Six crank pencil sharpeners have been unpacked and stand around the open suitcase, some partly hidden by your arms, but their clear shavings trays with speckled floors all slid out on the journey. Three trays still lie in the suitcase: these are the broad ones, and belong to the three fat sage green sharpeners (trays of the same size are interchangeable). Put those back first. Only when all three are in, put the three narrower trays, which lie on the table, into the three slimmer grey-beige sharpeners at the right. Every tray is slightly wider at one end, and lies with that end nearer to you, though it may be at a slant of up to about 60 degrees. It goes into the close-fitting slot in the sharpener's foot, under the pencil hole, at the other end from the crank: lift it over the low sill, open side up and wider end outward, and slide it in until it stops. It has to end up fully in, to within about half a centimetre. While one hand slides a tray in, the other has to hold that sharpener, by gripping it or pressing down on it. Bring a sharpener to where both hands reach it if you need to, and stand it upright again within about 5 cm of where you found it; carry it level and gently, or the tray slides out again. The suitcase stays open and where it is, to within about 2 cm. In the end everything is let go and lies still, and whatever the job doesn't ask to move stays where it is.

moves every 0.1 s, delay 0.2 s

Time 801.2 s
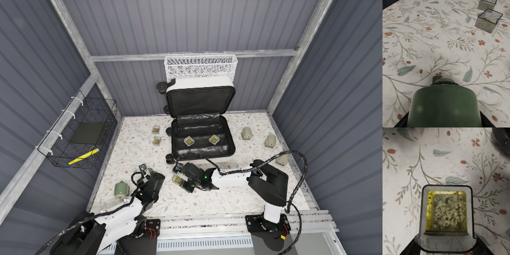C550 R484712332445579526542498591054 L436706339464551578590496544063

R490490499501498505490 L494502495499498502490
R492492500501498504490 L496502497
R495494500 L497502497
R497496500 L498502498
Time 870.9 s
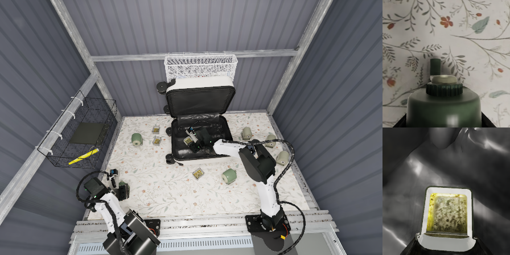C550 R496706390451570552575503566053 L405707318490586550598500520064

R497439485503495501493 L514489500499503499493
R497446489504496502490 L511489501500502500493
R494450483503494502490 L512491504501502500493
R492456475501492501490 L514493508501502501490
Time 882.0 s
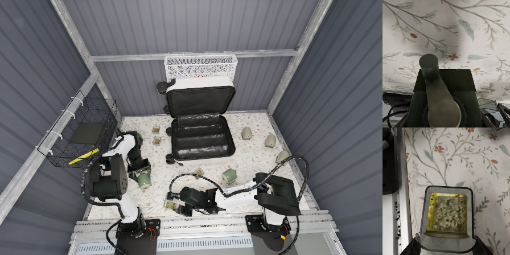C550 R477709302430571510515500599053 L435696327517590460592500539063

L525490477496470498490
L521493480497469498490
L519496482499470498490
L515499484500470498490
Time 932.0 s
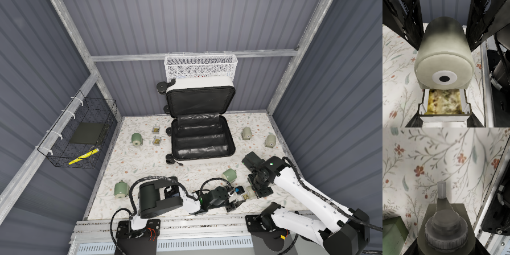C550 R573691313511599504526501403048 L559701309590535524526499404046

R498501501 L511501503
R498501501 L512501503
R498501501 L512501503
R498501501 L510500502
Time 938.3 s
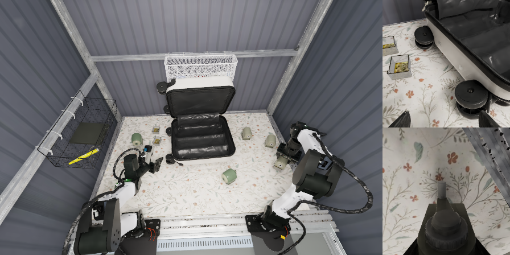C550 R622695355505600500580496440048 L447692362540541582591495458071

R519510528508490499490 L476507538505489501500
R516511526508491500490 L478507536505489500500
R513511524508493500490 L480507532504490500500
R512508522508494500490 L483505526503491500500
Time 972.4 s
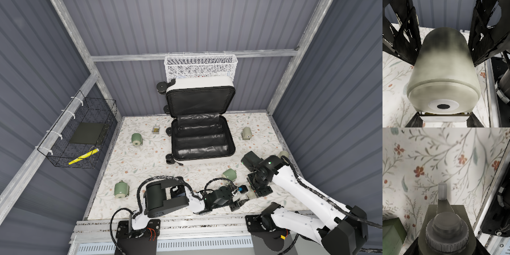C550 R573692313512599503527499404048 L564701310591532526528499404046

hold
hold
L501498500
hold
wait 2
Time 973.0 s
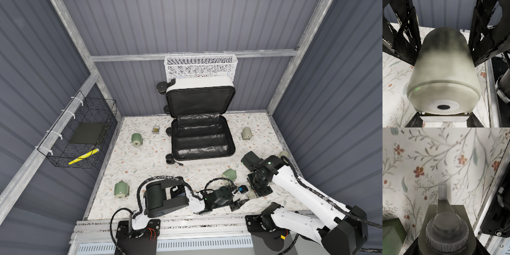C550 R573692313512599503527499404048 L564701311591533526528499404046

hold
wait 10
L500498500500500500526
L500499500500500500526
L499499500500500501517
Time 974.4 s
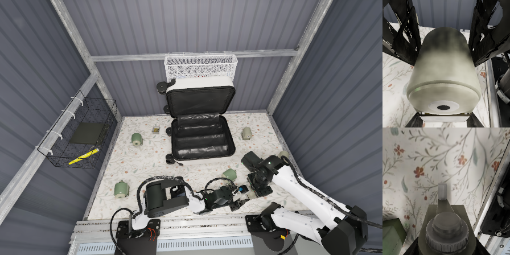C550 R573692313512599502527499404048 L564701311591533526528499404050

R503499499 L497502500
R503499498 L487497500
R503499498 L478491499500499501500
R503499498 L466486502500497501500
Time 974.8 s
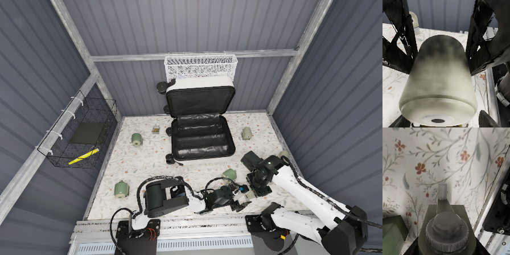C550 R572692314510599503527500404048 L565700311591532526528499404071

R503499498 L459487505500495502500
R503499499 L456489510499493504500
R503499500 L467499510499493504500
R504499501 L467501512499492505500
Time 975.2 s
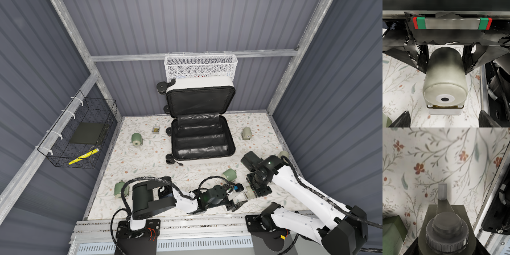C550 R572692313510599502527499404048 L556692310592529527528499404071

R504499503500500501490 L463505514498491506500
R505499504500499502490 L455503518498490507500
R504500503 L466503516498492505500
R505499507500497503490 L467503516499491505500
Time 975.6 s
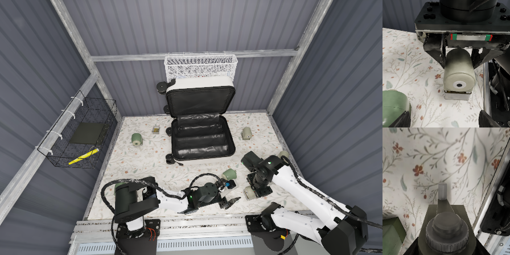C550 R572692313511599502527499404048 L549687311591529531532499405071

R508499511500495505490 L463509516498491506500
R510499515500494506490 L455508519498489507500
R504499513501494506490 L465508516498491506500
R504499518501491506490 L467508516498491506500
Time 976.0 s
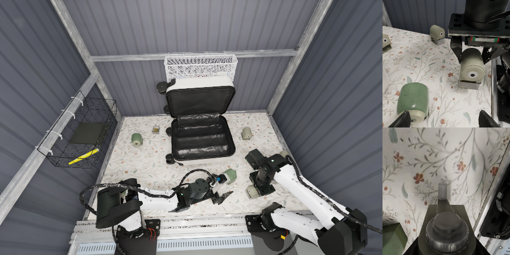C550 R576692315511599500526498404048 L537680316588528538540498408071

R506499524501489506490 L464512518497491507500
R511499530501489506490 L456512522497489508500
R506499525502489505490 L466512516497492507500
R506499525503488505490 L468513514497493507500
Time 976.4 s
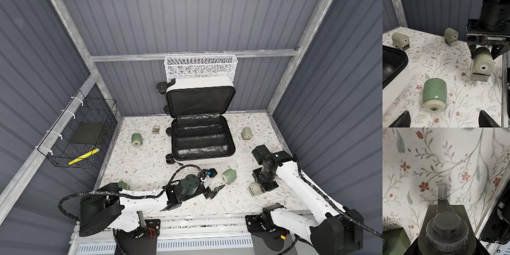C550 R580692319509600498530496405048 L528675322584528546548498412071

R507499527503487505490 L466518516496492508500
R511499532503488505490 L459517521496490508500
R507499527504490504490 L469516514496493507500
R507498527504489504490 L470517514496494507500
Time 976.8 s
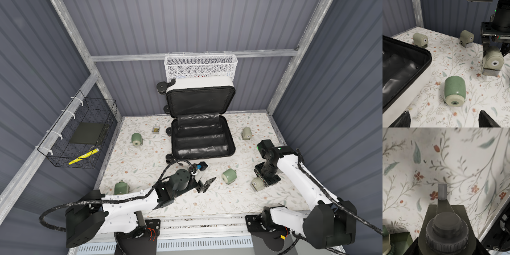C550 R584692325507600498538495408048 L517671328579528554557498418071

R509498529504488504490 L468520516496494507500
R513498534504488504490 L461518521496492507500
R508499527504490504490 L472518513496495507500
R508499527504489503490 L474518513496495507500
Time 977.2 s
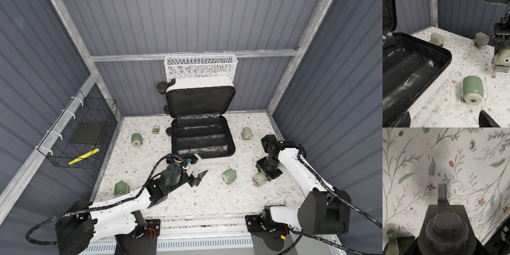C550 R588692332506600498546495411048 L507669335574528561564497423071

R509499528504489503490 L472520516496495507500
R514499534504488503490 L465517523496492506500
R510499527504491503490 L474515516497495505500
R510499528504490503490 L477516514497496505500
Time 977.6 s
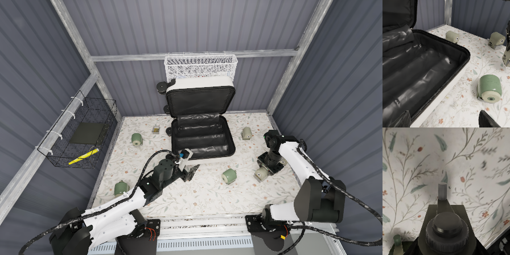C550 R592692338505600498553495416048 L498668342568530567571498429071

R510499528504489503490 L475515517497495505500
R514499533504489503490 L468514524497493504500
R510500526504491503490 L477513517497495504500
R510499526504491502490 L479513517497496503500
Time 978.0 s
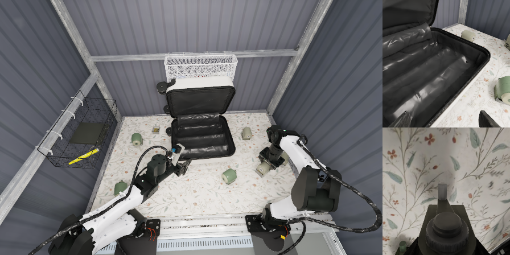C550 R596692346505600498560496420048 L488669348561531573577498436071

R511499528504490502490 L478513521497496503500
R514499533504489502490 L471513529497493503500
R511500525504491502490 L480509522498495502500
R511500525504491502490 L483505523500496501500
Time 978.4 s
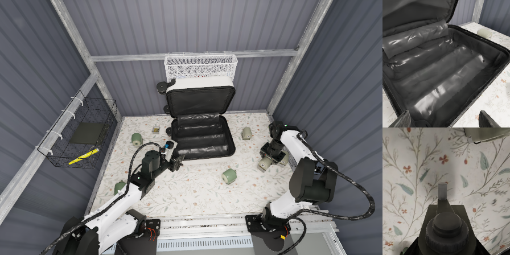C550 R599692352505600499566496425048 L480670354556532576581498441071

R513500526504490502490 L481504526501495501500
R516500533504489502490 L474505534502493501500
R512500525504491502490 L481503526502495501500
R511500524504491502490 L483503526503495501500
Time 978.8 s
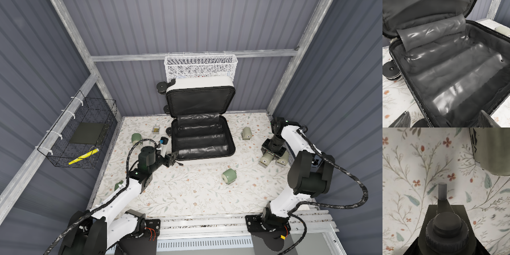C550 R602692358505600500572496431048 L472673361549536579586497449071

R512500526504490502490 L482504529503495501500
R516500532504489502490 L475507536503492501500
R512502525503491502490 L481506528503494501500
R512502523503491502490 L482505527503495500500
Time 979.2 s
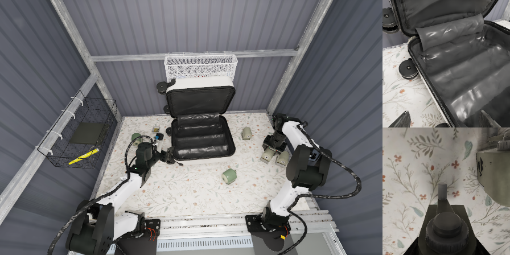C550 R607693367505600501578497438048 L463676370541537583590497457071

R512501525504490502490 L480506531504494500500
R516501531504489502490 L474510538503491501500
R513502524504491502490 L482509528503494501500
R512503523504491502490 L482509527503494501500
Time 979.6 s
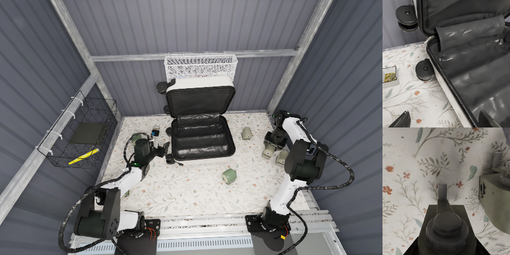C550 R611693374505600502583497445048 L456679378535536586593497464071

R512503524504490502490 L479510531503492501500
R516503531504489502490 L474516538503490501500
R513503525504492502490 L479514528502492501500
R512505522504491502490 L479515527502492501500
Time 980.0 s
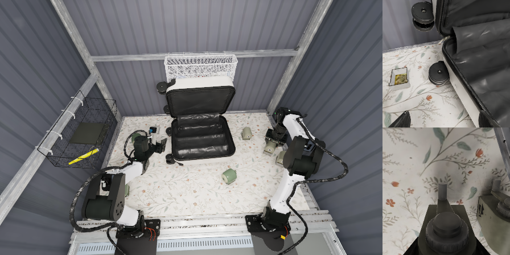C550 R615694381505600503588497452048 L451683386530536589595497470071

R512506522504491502490 L478515530503491500500
R516507529505489502490 L475520537503489500500
R513506524504492502490 L480518527501491500500
R511510520504492502490 L480519525501491500500
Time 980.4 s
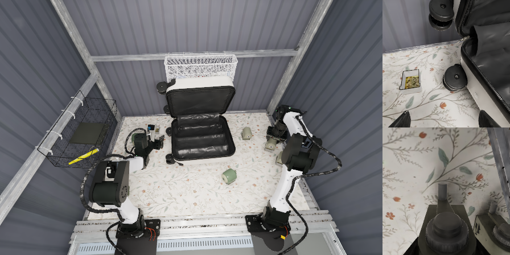C550 R618696386506600504591497458048 L446686393524535590597498475071

R509511518504493502490 L481518526502491500500
R510513520504493502490 L480523529502491500500
R510512521505494502490 L480525525501491500500
R508508517505495502490 L485518515501493500500
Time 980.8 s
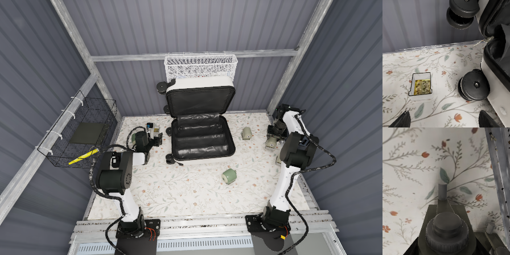C550 R621699392506600505593497465048 L441691402518535592598498482071

R506504513505496502490 L487513513501494500500
R505502512506498502490 L489513512501495500500
R505503511506498502490 L489516513501495500500
R504504511506499503490 L489519510500496500500
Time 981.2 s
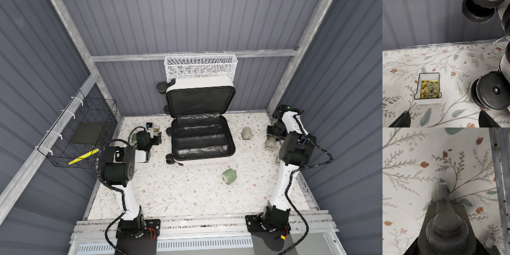C550 R623703394505600505595496469048 L438696408513534593599498487071

R504505509505499503490 L490519508499496500500
R503507508504499503490 L490516508500496500500
R503508508504499503490 L491515509500496500500
R503508507504499503490 L491516508500496500500
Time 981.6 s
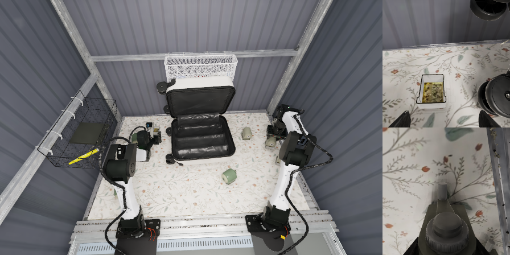C550 R623703395506600507595497470048 L437699410511534593599498489071

R503508507503499503490 L491516506499496500500
R503508506503499503490 L491515504499496500500
R503507506503499503490 L492513502499497500500
R503505506504499503490 L493512502499497500500
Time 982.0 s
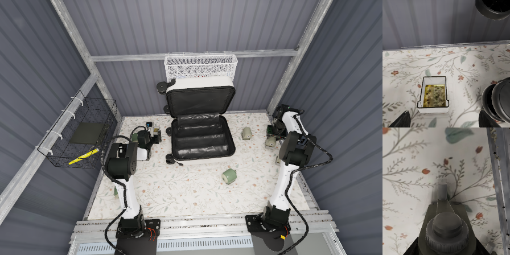C550 R623703396506600507595497470048 L436700412510533594599498490071

R503504506504499503490 L493512501499497500500
R502504505503500502490 L494512501
R500503503 L494511500
R498503502 L496506500
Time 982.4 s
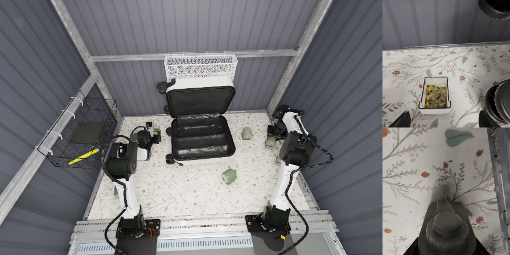C550 R624704397504600509595499470048 L435701413509533594600498491071

R498503500 L498502500
hold
hold
hold
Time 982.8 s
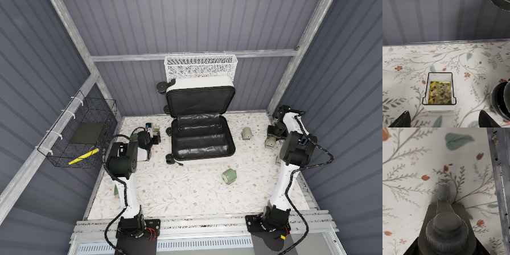C550 R624705397503599510595500470048 L434703413507534594600498493071

L501502499
L501502499
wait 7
R500501500500500500527
R500501500500500500527
R500500499500500500518
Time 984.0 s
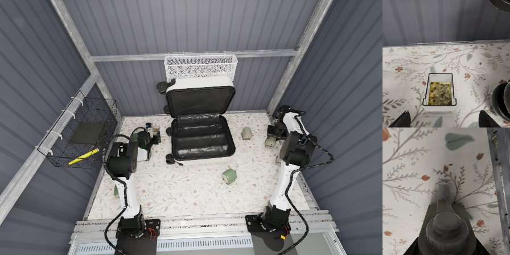C550 R624705397503599510595500470052 L434703413507534594600498494071

hold
R500489499
R500478499
R499458497501497499500
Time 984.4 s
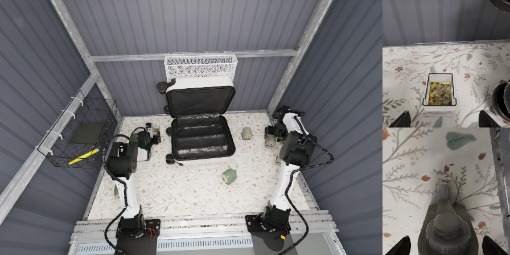C550 R624706397503599510595500470074 L434703413507534594600498494071

R499441496503495499500
R496432491504492499500
R492428487505490498500
R480427483506488498500
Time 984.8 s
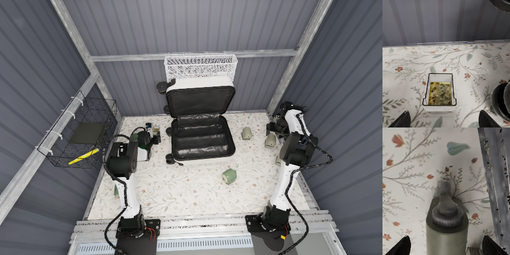C550 R624698398503599512596500472074 L434703413507534594600498494071

R471425483508486498500
R460441489507486499500
R451459496505487499500
R452476499503489500500
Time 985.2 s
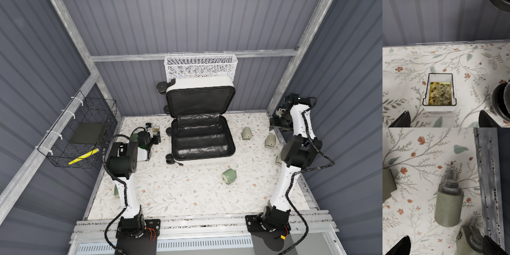C550 R621679395503598518598500483074 L434703413507534594600498494071

R456492503501492500500
R460501504500495500500
R464503506500497500500
R468507511501499500500
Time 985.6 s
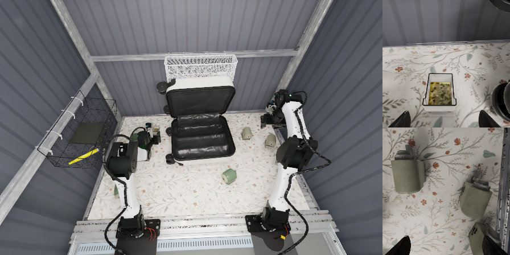C550 R606676396500598518600501496074 L434703413507534594600498494071

R474511513501500499500
R479517513499501499500
R483521511
R490516508
